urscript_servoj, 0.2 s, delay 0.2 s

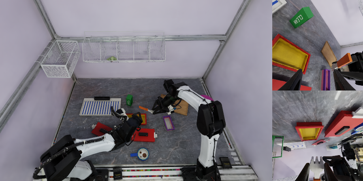R joints 19 117 95 -66 -44 103, 341 -68 127, -18 67 -72, -98 -13 12, 25. L joints -53 79 35 16 -30 -75, 294 49 143, 85 -31 -42, 17 -60 78, 57. Camera -118 63 894, 64 -2 -77, -2 -100 1
servoj([0.3230, 2.0377, 1.6503, -1.1533, -0.7654, 1.8001]) # right
rq_move(188) # right
servoj([-0.9235, 1.3875, 0.6032, 0.2822, -0.5238, -1.3082]) # left
rq_move(103) # left

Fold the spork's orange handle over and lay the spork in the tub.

rq_move(255) # right
servoj([-0.8646, 1.5478, 0.7086, 0.3380, -0.4618, -1.2993]) # left
rq_move(106) # left
